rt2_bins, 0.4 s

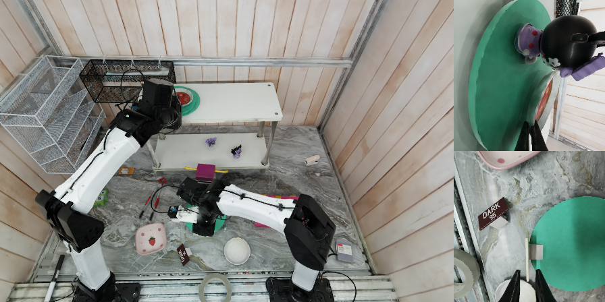R 180 11 107, 1 23 -97, 99 -14 -3, 17. L 486 84 374, 87 -16 -47, 46 -10 88, 2. Camera -118 -57 882, 63 -2 -78, -2 -100 1

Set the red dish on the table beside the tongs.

0 128 128 128 128 128 128 207 113 132 142 130 131 129 255
